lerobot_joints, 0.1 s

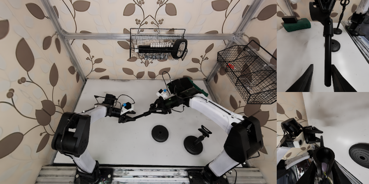R joints 27 100 81 -45 -44 39, 306 -19 190, -3 77 -64, -3 -64 -77, 33. L joints -11 100 55 -23 64 64, 308 98 112, 0 -91 -41, -100 -1 2, 45. Camera -55 62 802, 63 1 -77, 1 -100 0
{"right_j1.pos": 26.6, "right_j2.pos": 99.7, "right_j3.pos": 80.8, "right_j4.pos": -44.6, "right_j5.pos": -43.7, "right_j6.pos": 39.1, "right_grip.pos": 36, "left_j1.pos": -10.5, "left_j2.pos": 100.2, "left_j3.pos": 54.7, "left_j4.pos": -22.6, "left_j5.pos": 63.7, "left_j6.pos": 63.5, "left_grip.pos": 48}

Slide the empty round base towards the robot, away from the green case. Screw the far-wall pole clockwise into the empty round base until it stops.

{"right_j1.pos": 26.6, "right_j2.pos": 99.4, "right_j3.pos": 81.2, "right_j4.pos": -44.3, "right_j5.pos": -42.7, "right_j6.pos": 37.6, "right_grip.pos": 0, "left_j1.pos": -7.5, "left_j2.pos": 99.9, "left_j3.pos": 57.8, "left_j4.pos": -33.3, "left_j5.pos": 65.8, "left_j6.pos": 72.1, "left_grip.pos": 50}
